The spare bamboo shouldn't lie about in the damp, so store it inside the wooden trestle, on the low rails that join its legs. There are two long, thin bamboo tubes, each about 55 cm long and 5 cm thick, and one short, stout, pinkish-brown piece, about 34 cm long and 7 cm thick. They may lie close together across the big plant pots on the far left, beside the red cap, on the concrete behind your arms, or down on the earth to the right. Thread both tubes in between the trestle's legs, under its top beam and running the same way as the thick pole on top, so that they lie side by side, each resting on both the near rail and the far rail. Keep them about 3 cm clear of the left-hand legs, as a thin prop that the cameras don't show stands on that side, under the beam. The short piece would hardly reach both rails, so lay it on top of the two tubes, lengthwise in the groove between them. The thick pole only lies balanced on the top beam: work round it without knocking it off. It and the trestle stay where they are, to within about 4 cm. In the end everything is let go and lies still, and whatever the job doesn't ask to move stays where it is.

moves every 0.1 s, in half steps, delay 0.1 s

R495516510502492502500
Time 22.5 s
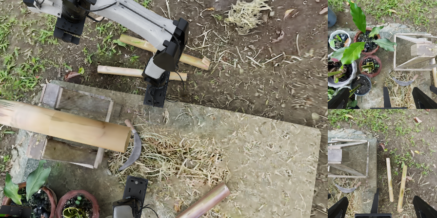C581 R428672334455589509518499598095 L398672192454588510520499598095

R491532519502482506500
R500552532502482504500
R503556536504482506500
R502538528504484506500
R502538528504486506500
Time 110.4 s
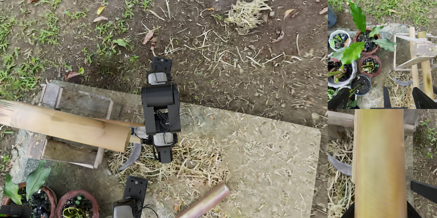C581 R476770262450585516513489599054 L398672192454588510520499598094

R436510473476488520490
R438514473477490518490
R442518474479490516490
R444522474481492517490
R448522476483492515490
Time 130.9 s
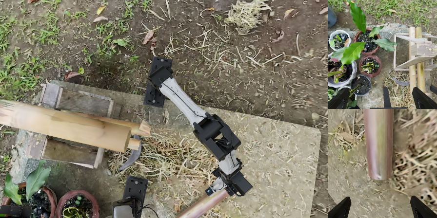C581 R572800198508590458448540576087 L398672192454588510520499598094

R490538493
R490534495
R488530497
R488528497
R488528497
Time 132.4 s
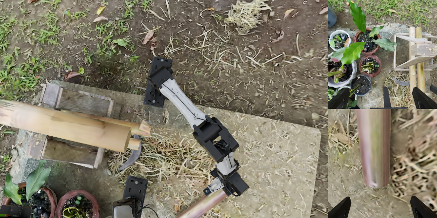C581 R571805197508590458448540576087 L398672192454588510520499598094

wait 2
R496510498506494502495
R490522493512488505495
R484534477512488505500
R470546470512492507500
R462558473509498509500
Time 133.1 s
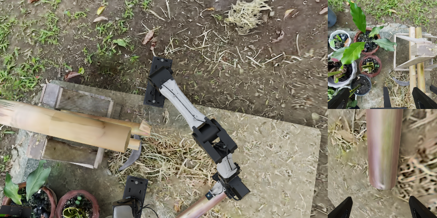C581 R573806192511591459445540573083 L398672192454588510520499598094

R461564481509500509500
R472550496508500507500
R480546501508500507500
R486540499508502505500
R490534493506502504500
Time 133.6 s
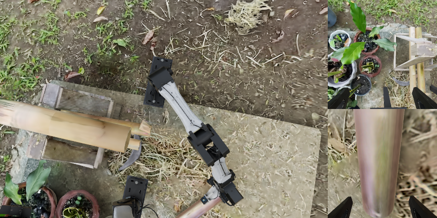C581 R569815187509592461444537574083 L398672192454588510520499598094

R488532495504504502500
R486530499
R488526497502504502500
R490524495
R488520499
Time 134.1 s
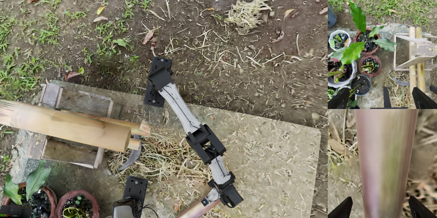C581 R570818184509591460445538574083 L398672192454588510520499598094

R490520497502504500500
R488520497500504500500
R490520495
R488518499
R488514501
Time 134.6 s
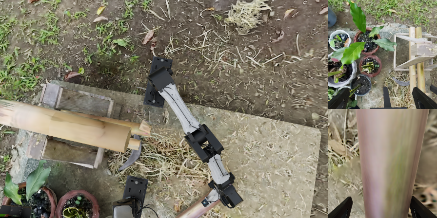C581 R571820182510590459445540574083 L398672192454588510520499598094

R488510503
R488508503
R488508503
R488510503
R490510503
R490510503
R494508504
R498502502
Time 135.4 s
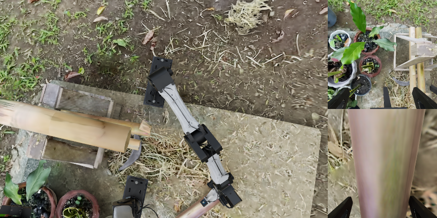C581 R570822182509591459446539575083 L398672192454588510520499598094

hold
R502494496
R502494496
R502494496
R502496496
R502496496
R502496496
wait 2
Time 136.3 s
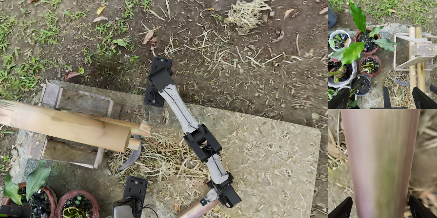C581 R569822183509591459446539575083 L398672192454588510520499598094

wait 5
R502502500500500500495
R502502500500500500495
R500506502500500500495
R495516510502500502495
R495514508502500502495
R498512506502500500495
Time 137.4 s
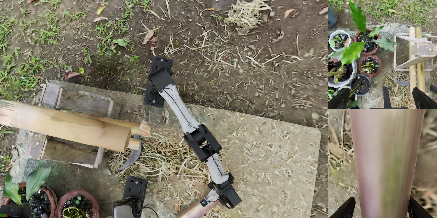C581 R570821182509591459446539575074 L398672192454588510520499598094

R498508504500500500495
R500506504502500500495
R500506504502498500495
R500504502500498500495
R500504502500500500495
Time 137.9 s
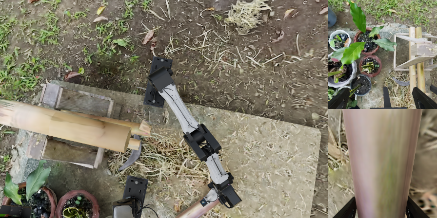C581 R569822182509591459446539575068 L398672192454588510520499598094

R500504504500500500495
R501490490494506498508
R500478478486512497500
R496466476484516499500
R494452473482520499500
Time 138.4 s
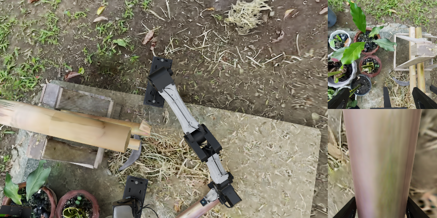C581 R569822182508590458447540575068 L398672192454588510520499598094

R486430475482526501500
R476410474482534503500
R464388475485540509500
R462370469483544511500
R463354461481544513500
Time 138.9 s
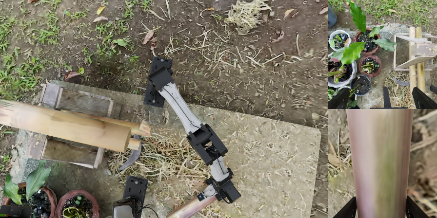C581 R564818185498589455454539579068 L398672192454588510520499598094

R459350461481544515500
R467356453481538511500
R475370456485530507508
R475388460489526507500
R475394456492524505500
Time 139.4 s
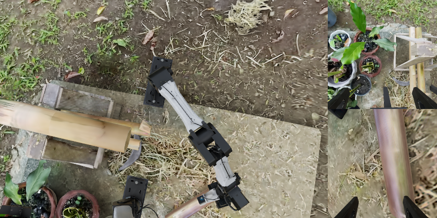C581 R559799180483584449468544584066 L398672192454588510520499598094

R481410460492518503508
R484428471494512504500
R487448487498508504500
R493452489498506502508
R497450484496504500500
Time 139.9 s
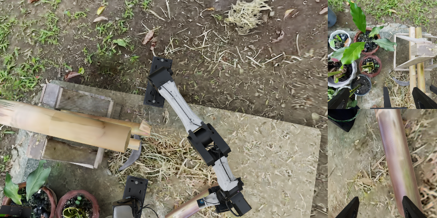C581 R556793176478583449474545585064 L398672192454588510520499598094

R499450482494502500500
R501450480492502499508
R503456480492502499500
R503474488
R498496498500500500508
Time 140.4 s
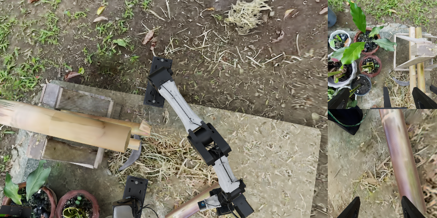C581 R557787174477582447475547585061 L398672192454588510520499598094

R496512506
R495514508
R497514508504500500508
R499514508
R500512506
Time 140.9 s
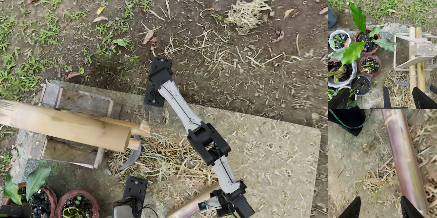C581 R556785173476582447475548584058 L398672192454588510520499598094

R500512506502500500508
R502512504
R502512504
R502510504502498500508
R500510504
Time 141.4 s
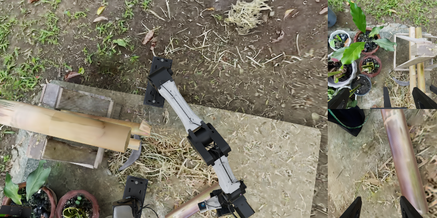C581 R556786174476582447476547585056 L398672192454588510520499598094

R500510504
R500510504502500500508
R502510504
R500510504
R500510504502500500508
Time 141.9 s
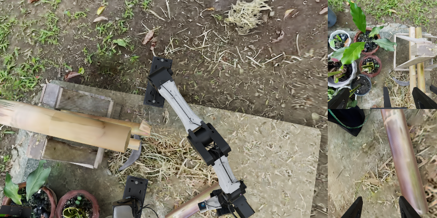C581 R556786174476582447476547585054 L398672192454588510520499598094

R516514503503488492532
R532518500503474484533
R533522508505468482518
R533510508503466482500
R534492503501466480500
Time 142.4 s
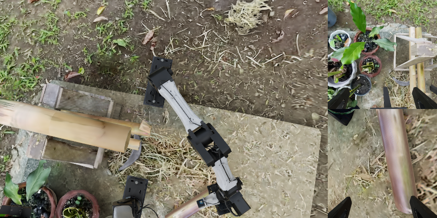C581 R557795179484586452470542585086 L398672192454588510520499598094

R536476497498464478500
R538474495496466476500
R538482495496468478500
R535474485493476481500
R527482488495482488500
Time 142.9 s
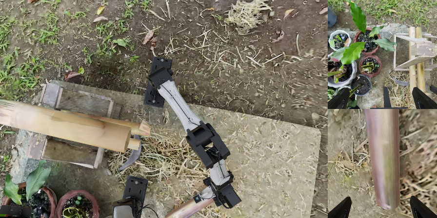C581 R559803186500591458458538583086 L398672192454588510520499598094

R517488491495488492500
R508500499498492494500
R502506502500494496500
R502508500500494498500
R498514504
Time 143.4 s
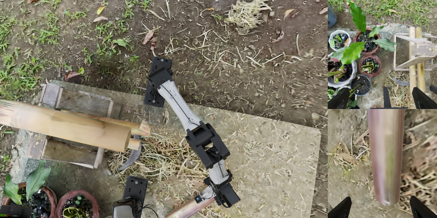C581 R561804187506591459455539581086 L398672192454588510520499598094

R498520506500494498500
R495522508
R495524510502494500500
R495522510
R496518506
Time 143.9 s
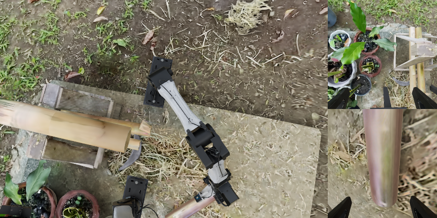C581 R562807188507591460454539580086 L398672192454588510520499598094

R498510502
R498506498
R498504498
R498502498
hold
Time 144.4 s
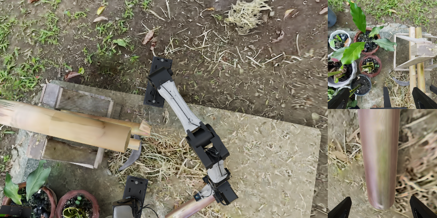C581 R561809189507592461454538580086 L398672192454588510520499598094

R498504500
R498504500
R496504500
R498504500
R498502500
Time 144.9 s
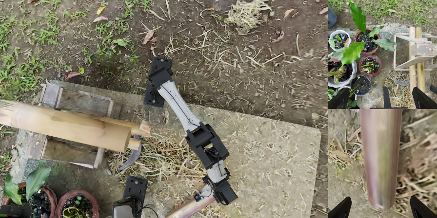C581 R561809189508591460453539579086 L398672192454588510520499598094

hold
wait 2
R496514500504498500494
R492528499508496503494
R491540491508496503500
R489540483506498502500
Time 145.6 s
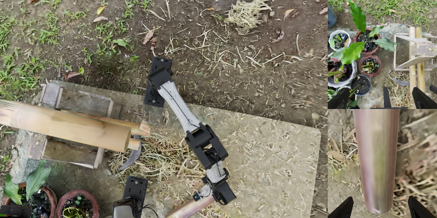C581 R560812189508592462452537580080 L398672192454588510520499598094

R493532479
R500524478
R503512482
R503512488502502502500
R503508488500502500500
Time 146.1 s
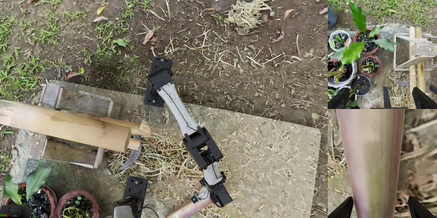C581 R559819185508592462452536580080 L398672192454588510520499598094

R505508486
R503506488
R503506488498502500500
R501504486
R503504486
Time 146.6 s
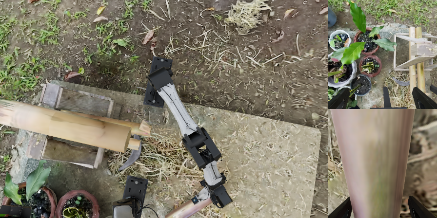C581 R560822184508592462452537579080 L398672192454588510520499598094

R501500488
R501496492
R501490492
R501490492
R501490492
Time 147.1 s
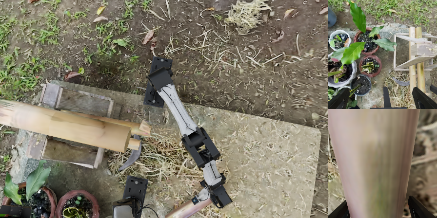C581 R560824183508592462452537579080 L398672192454588510520499598094

R501490492
R501492492
R500494494
R500496496
hold
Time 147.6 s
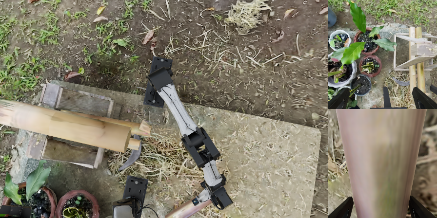C581 R561822182508592461452538579080 L398672192454588510520499598094

hold
hold
hold
R498500498498502500460
R498500500498502500460
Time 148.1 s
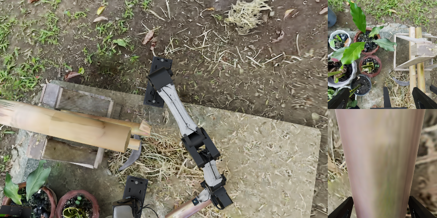C581 R561822182508592461452538579074 L398672192454588510520499598094

R498502502500502500460
R498502502500500500460
R498502502500500500460
R504490496494494498490
R513480491490488493490
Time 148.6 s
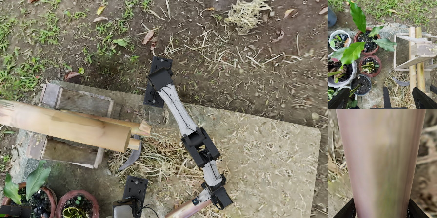C581 R561822182508592461452538579068 L398672192454588510520499598094

R510470497490482493490
R510462501490476493490
R503460514492466495490
R497458520492460497490
R488460527492458497490
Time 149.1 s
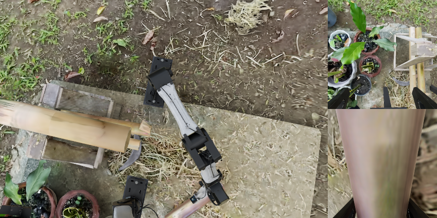C581 R558822186513590459448542575068 L398672192454588510520499598094

R484462531492456497490
R480464531492458499490
R476466528494460500490
R476470522494466500490
R479472518496468500490
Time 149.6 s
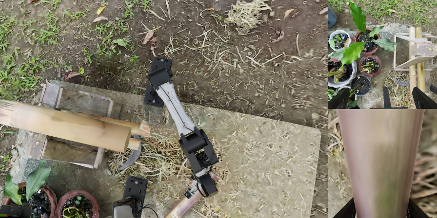C581 R551821196521590463435541564068 L398672192454588510520499598094

R489474507496476500490
R492480505498482502490
R492486503500486502490
R487490507502488504490
R485492509502490504490
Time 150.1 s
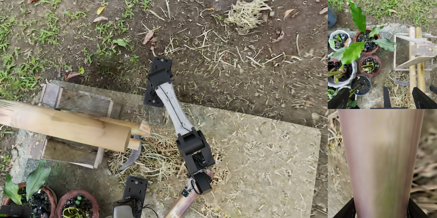C581 R547821199524590464431542558068 L398672192454588510520499598094

R485494511504490506490
R481498511504490506490
R479502514505492508490
R477506516505492508490
R475508518507492509490
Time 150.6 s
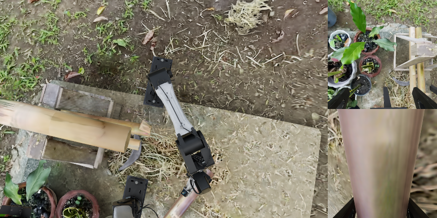C581 R547821199526589463431543558068 L398672192454588510520499598094

R475508518507492509490
R475508518507492511490
R475508518507492511490
R475508518507492511490
R475508518507492511490
R475508518507492511490
R477506514507492509490
R479506514505492508490
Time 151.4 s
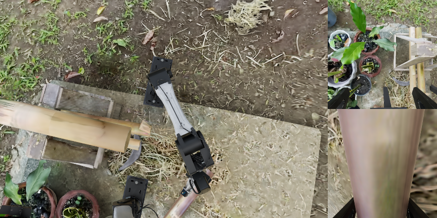C581 R547821199526589463431544557068 L398672192454588510520499598094

R479506514505494508490
R479506514505494510490
R481506515505494510490
R481506513505496508490
R483506513505496508490
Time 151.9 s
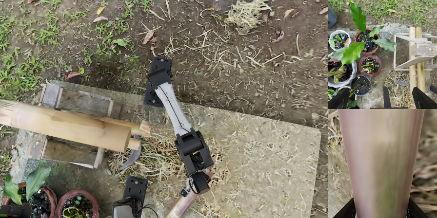C581 R546821199527589464430544556068 L398672192454588510520499598094

R483506513505496508490
R485506513505498508490
R489506511506500506490
R489506509504500506490
R489506509504500506490
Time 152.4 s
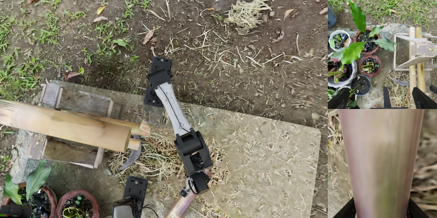C581 R545820200526590465428542555068 L398672192454588510520499598094

R491506509504502504490
R493506508
R493506508
R493506508
R504502500500506498490
R514500495496508494490
R514500495496508494514
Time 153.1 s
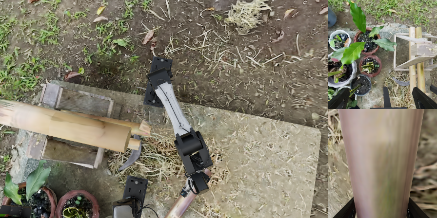C581 R545820200525590466427541555068 L398672192454588510520499598094

R514500495496508494512
R514500495496508494511
R521496490497506490500
R521496491497506490500
R519496489497504490500
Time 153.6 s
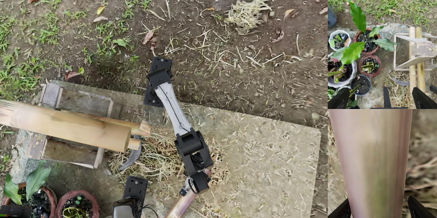C581 R544821201523591466428539557080 L398672192454588510520499598094

R507490484490508503500
R495484480483512515500
R487478481480512527508
R487472485480512533508
R485468487479512537509
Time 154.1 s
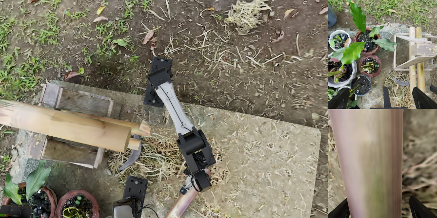C581 R543821201514591460429537560085 L398672192454588510520499598094

R485464487479514541505
R485464487477514542500
R487464485477512544500
R489466485477512544500
R491470487477510544500
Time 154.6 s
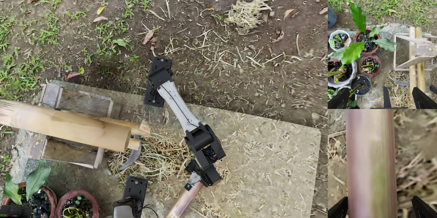C581 R541819202488586450424525560092 L398672192454588510520499598094

R493476487477510544500
R494482494477510544500
R498486494479508543500
R498488496481508541500
R500496496483506535500
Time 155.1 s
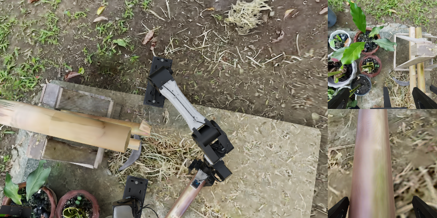C581 R541817201466573441422513562092 L398672192454588510520499598094

R500500496486506533500
R506504494488504523500
R508506495491502517500
R510510495495500510500
R512512495496498504500
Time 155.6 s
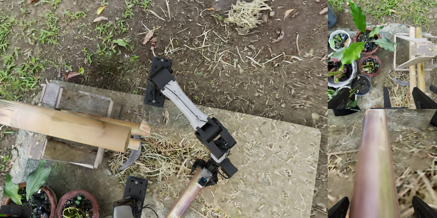C581 R542818200451559435422504562092 L398672192454588510520499598094

R513514493496498502500
R515518493496498502500
R515522493
R510520495
R502518496
